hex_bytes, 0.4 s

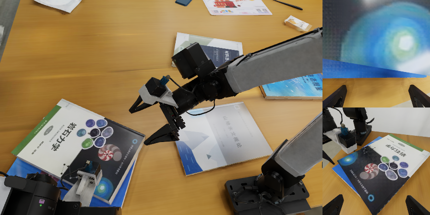R -4 462 293, -82 43 -39, -42 2 91, 95. L -113 544 93, 7 98 20, 97 -2 -23, 95. Camera 567, 8 80 60, 100 -9 0

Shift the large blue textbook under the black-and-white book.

8008008008008008000008038037FD800800800001
